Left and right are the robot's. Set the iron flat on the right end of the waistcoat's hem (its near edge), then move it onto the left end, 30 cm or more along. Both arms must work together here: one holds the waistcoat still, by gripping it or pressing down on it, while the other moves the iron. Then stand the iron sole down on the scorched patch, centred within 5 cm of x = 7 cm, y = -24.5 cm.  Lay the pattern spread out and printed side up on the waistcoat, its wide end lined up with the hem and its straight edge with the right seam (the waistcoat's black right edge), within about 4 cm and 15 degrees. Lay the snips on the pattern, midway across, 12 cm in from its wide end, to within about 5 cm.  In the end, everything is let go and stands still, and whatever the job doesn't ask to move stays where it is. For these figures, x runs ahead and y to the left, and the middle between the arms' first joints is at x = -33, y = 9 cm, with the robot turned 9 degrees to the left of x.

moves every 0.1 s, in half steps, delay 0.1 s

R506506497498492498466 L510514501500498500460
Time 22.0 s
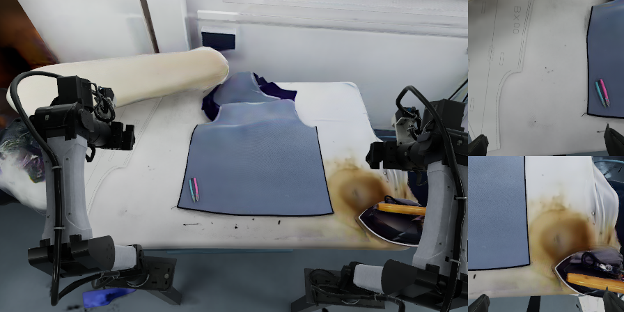C557 R604659349503588547600499495092 L426658364501588548600501495092

R511512495493486495466 L520528502498496500460
R527528485485466488485 L546556501498492500482
R536544480476448485500 L566574497498486500500
R548554477472428479500 L580594493498480500500
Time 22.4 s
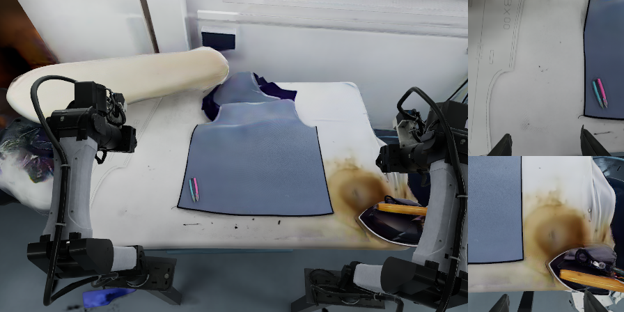C557 R609662346504592540600495504059 L434669365503590544600500494053

R550560476469414477500 L582606495496472500500
R551562474469406475500 L580612495496468500500
R553562474469402475500 L578614497496464498500
R557562470467400473500 L578616499496464500500
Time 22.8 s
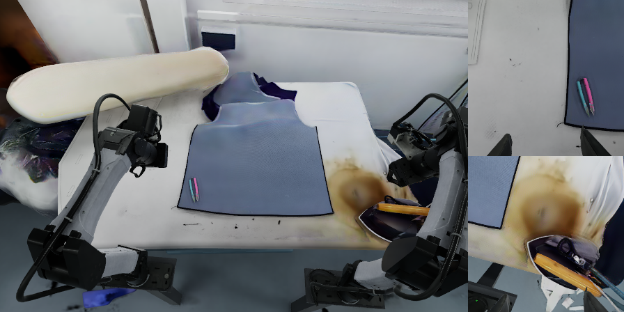C557 R618672342501597524590489543059 L451689364500591541600499501053

R563562467465402472500 L579624501492464501500
R567564464463402472500 L577620502494466501500
R570564464462402470500 L573614504496466500500
R569558466465408472500 L549602503498474500500
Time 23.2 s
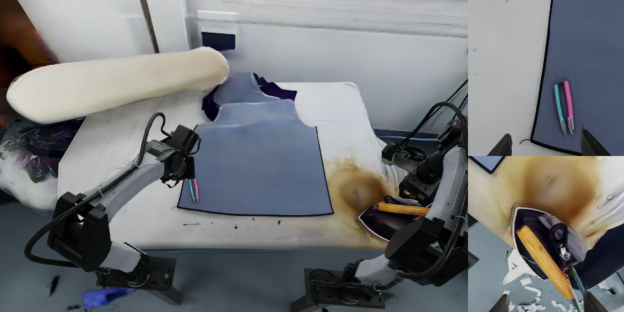C557 R628682337506600507560491580059 L466710365496593536599500513053

R565554467465414474500 L524594501500480502500
R551540472472432479500 L504566500500486504500
R538530478476448485500 L498542498500492504500
R523516485485466490500 L498518502504496504500
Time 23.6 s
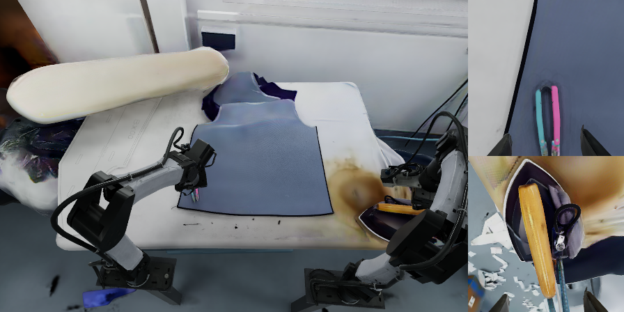C557 R636689333515599498527498596059 L469724364493594533598500520053

R515508490489480495500 L498506502
R510504495494490497500
R508504497496494498500
R506504497
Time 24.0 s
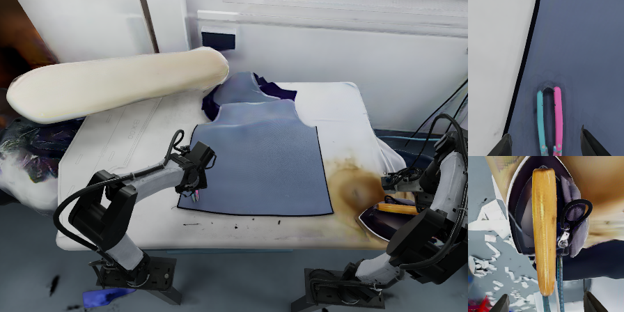C557 R637690332517598496520500598059 L469725364493594534598500521053

R506504499
R504504500
R504504500
hold
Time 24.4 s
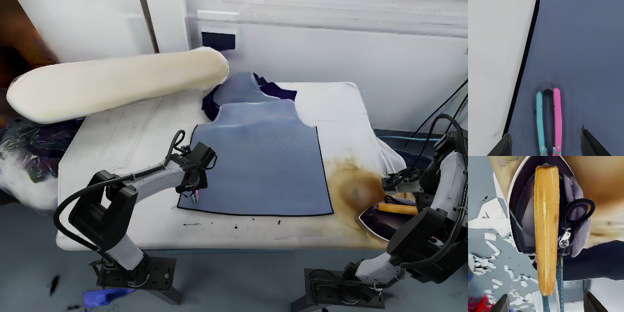C557 R637690332518598495519501598059 L469724364492593535598500521053

hold
hold
hold
L504506500498498500500
L506512497498496498500
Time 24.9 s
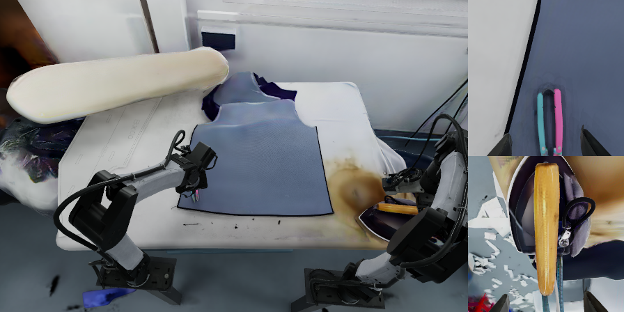C557 R638690332518598495519501598059 L469725364491593535598501521053

L506514497500494498500
L504510500
L502512498
L500514500
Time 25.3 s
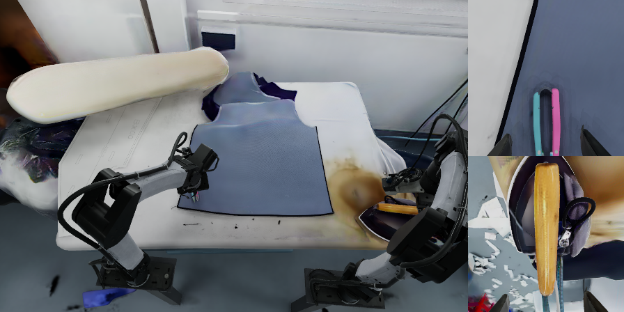C557 R637690332518598495519501598059 L470727364491593535597500523053

L500514498
L500516498
L500514498
L498514498
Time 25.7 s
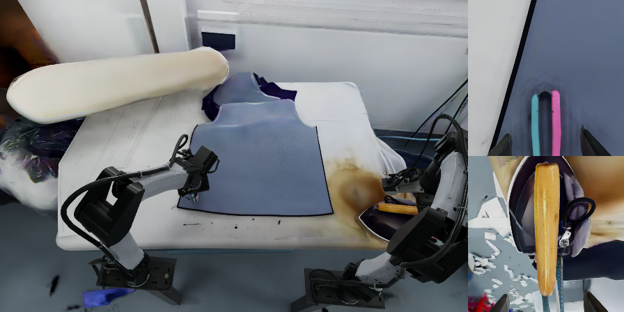C557 R637690332518598495519502598059 L470729364491593535597500524053

L498514498
L498514498
L498512496
L497512494
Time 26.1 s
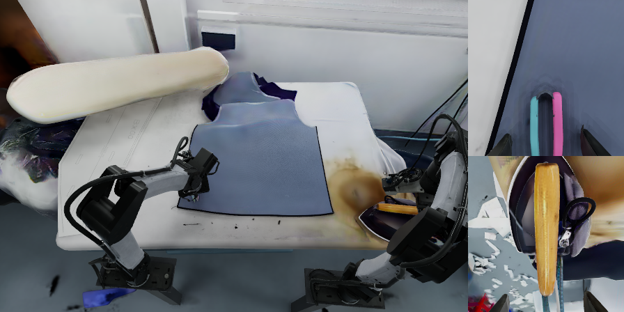C557 R637690332518598495519502598059 L470732364491593535597500524053

L495512492
L500500500
L500500500500500500500
hold
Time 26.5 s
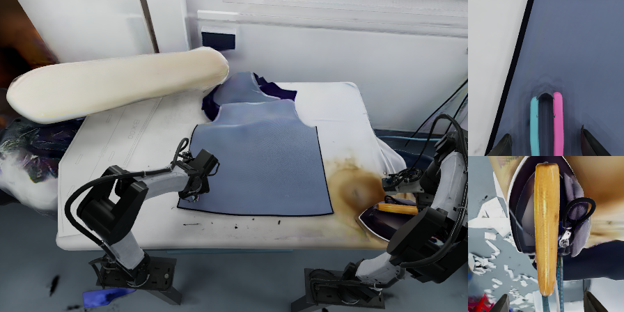C557 R637690332518598495519502598059 L470732364491593536597500524053

hold
hold
L500498500
L500498500500500498460
L500498500500500498460
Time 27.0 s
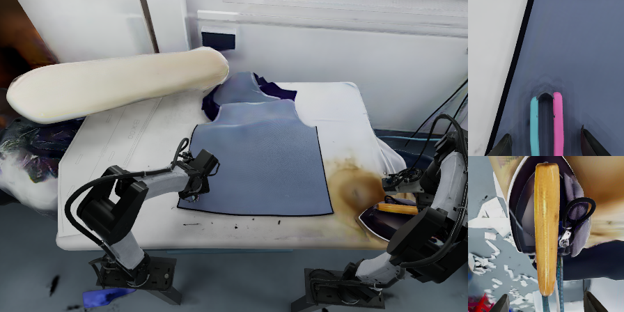C557 R637690332518598495519502598059 L470732364491592537597500524031

L500500498498500498469
L502500498498500498479
L502500498498500498479
L500500498498500498479
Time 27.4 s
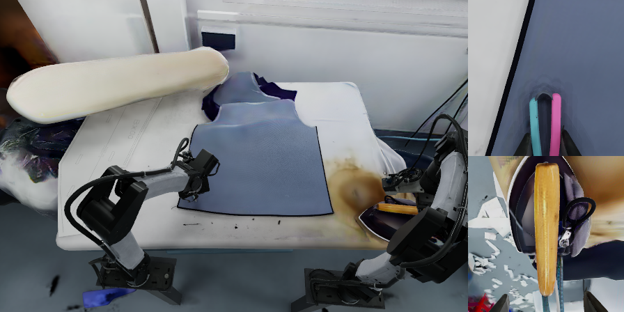C557 R637690332518598495519502598059 L470732364491592537597500524022

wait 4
R500512500 L502488498
R502524500 L502476500
R502546498 L506442503
R504560496500502500500 L513410513
R499564494 L560400548511500493490
